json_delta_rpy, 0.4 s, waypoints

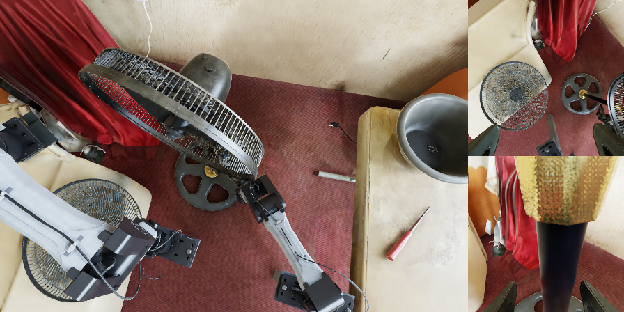R 383 236 -207, 45 89 -4, 89 -45 -4, 66. L 97 490 311, 24 44 -87, 87 -49 0, 92. Camera 52 23 799, 32 11 -94, 32 -95 0

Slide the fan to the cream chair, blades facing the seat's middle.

{"right": {"position": {"x": 6.3, "y": 10.0, "z": 10.8}, "rotation": {"roll": -0.3, "pitch": -1.9, "yaw": 12.8}, "grip": 0.73}, "left": {"position": {"x": 0.1, "y": 0.1, "z": -0.1}}}
